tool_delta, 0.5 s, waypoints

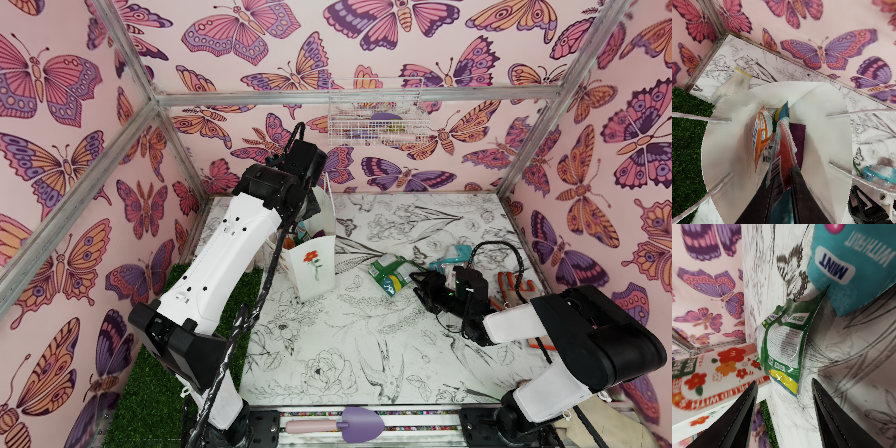R 223 754 395, -53 49 69, 33 87 -36, 56. L -104 493 447, -13 80 59, 91 -13 38, 14. Camera 798, -1 77 64, 100 1 0

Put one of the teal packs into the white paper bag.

R509513504502505497499 L497496535505503500497
